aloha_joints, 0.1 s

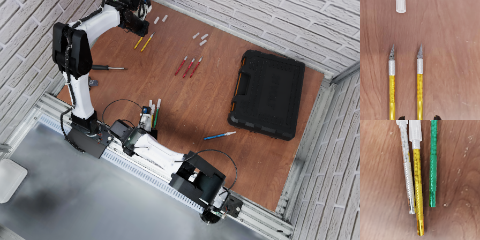R joints 84 109 74 -44 22 61, 101 72 58, 38 13 -91, 36 -93 2, 27. L joints 4 120 97 -41 3 4, 506 328 91, 43 -2 -90, -2 -100 1, 22. Camera 11 -130 908, 23 12 -97, 47 -88 0
[0.061, 2.098, 1.687, -0.713, 0.047, 0.065, 0.23, 1.472, 1.908, 1.291, -0.767, 0.391, 1.056, 0.29]

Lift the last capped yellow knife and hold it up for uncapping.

[0.070, 2.109, 1.690, -0.721, 0.040, 0.067, 0.24, 1.472, 1.908, 1.291, -0.767, 0.391, 1.056, 0.35]
